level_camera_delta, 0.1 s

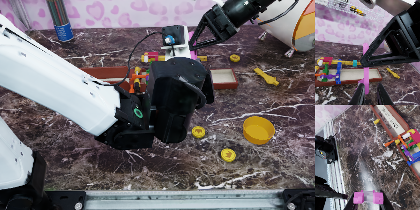R 73 315 486, -74 67 -4, 32 41 85, 26. L 64 326 428, 28 9 95, 93 -27 -25, 19. Camera 540, -2 72 70, 100 2 0

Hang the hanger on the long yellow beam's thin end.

R499499501501500500494 L490503490500499502499
